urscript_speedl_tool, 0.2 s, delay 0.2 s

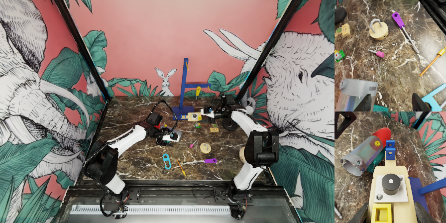R 202 693 510, -86 47 20, 2 -37 93, 56. L 29 748 366, 74 67 -6, -29 23 -93, 49. Camera 886, 0 78 62, 100 0 0

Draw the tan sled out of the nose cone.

speedl(in_tool([0.012, -0.013, 0.019, 0.05, 0.04, -0.03]), a=5) # right
rq_move(215) # right
speedl(in_tool([-0.021, -0.124, -0.062, 0.39, 0.46, -0.11]), a=5) # left
rq_move(117) # left
